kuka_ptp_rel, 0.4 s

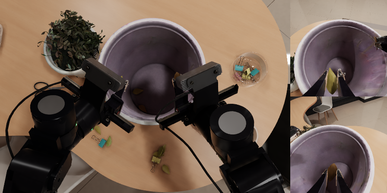R joints 26 127 138 -38 -7 9, 561 -11 302, 73 50 -48, 46 -87 -20, 15. L joints -16 124 141 -52 15 11, 553 116 311, 68 -45 -58, -55 -83 1, 17. Camera 452 13 857, 13 9 -99, 4 -100 -8

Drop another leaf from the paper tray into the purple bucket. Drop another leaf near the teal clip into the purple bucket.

R: PTP_REL {A1 -0.22, A2 -1.10, A3 -4.32, A4 5.15, A5 -1.54, A6 -0.71}
R: GRIP(37.9)
L: PTP_REL {A1 -0.16, A2 -0.57, A3 -2.57, A4 3.31, A5 0.10, A6 -0.01}
L: GRIP(38.2)
